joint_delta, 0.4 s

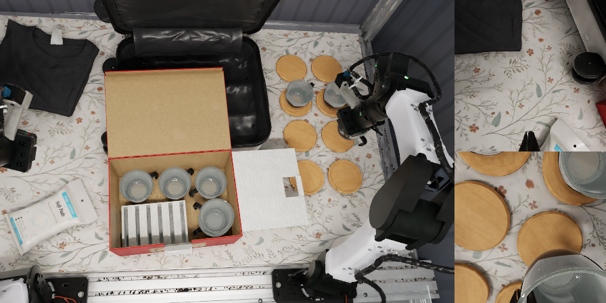R joints -16 107 84 -60 -5 -35, 367 -400 101, 16 5 -99, 32 -95 0, 6. L joints 7 66 56 -48 12 19, 292 306 182, 54 -15 -83, -26 -97 1, 0. Camera 1 7 886, 35 -13 -93, -4 -99 12

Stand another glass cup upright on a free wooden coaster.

R501511478537487495494
